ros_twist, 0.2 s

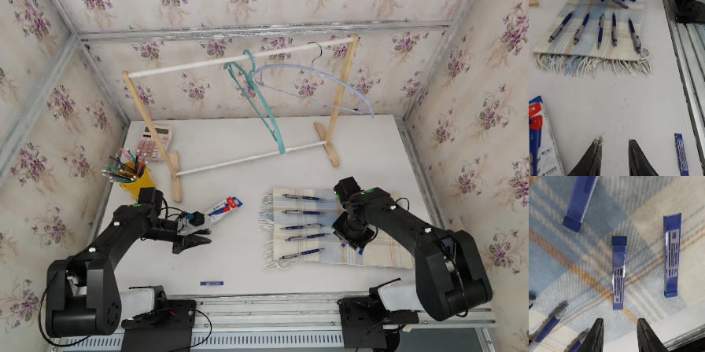R 192 -240 53, -1 0 -100, -69 -72 1, 30. L 190 173 111, 6 -81 -58, -100 -9 2, 24. Camera -129 -7 923, 54 1 -84, -1 -100 -2

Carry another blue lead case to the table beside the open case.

right_twist: {linear: {x: -0.004, y: -0.001, z: -0.026}, angular: {x: 0.00, y: 0.00, z: 0.00}}
right_gripper: {position: 0.030}
left_twist: {linear: {x: 0.002, y: 0.000, z: 0.000}, angular: {x: 0.00, y: -0.02, z: 0.00}}
left_gripper: {position: 0.026}
